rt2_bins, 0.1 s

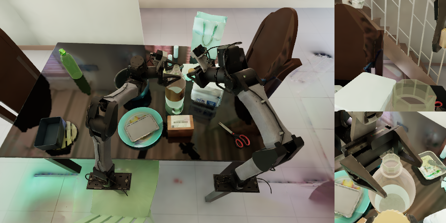R 367 -76 371, 56 66 -51, 76 -65 -1, 30. L 433 -20 315, 3 -100 7, -100 -2 6, 81. Camera -162 10 923, 52 2 -85, 2 -100 -1

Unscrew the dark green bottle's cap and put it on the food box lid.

0 128 128 128 128 128 128 184 128 128 127 127 128 128 32
